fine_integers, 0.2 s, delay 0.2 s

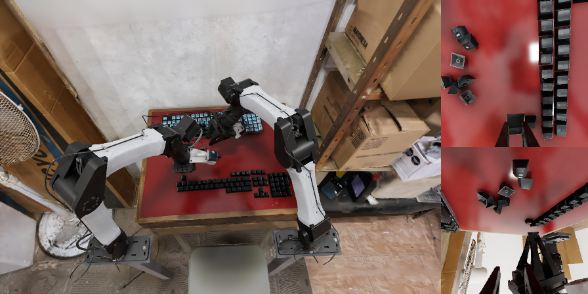R 344 -1 121, -26 62 -74, -93 -37 1, 27. L 267 72 65, 13 -20 -97, -99 5 -14, 14. Camera -164 -28 853, 54 -1 -84, -4 -100 -1
34356,-98,12106,-21634,14694,8383,2705,26657,7226,6540,21040,-22479,3620,1411

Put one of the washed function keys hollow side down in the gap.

34346,-103,12106,-21634,14694,8383,2579,25503,8467,4188,22528,-21899,1179,1106
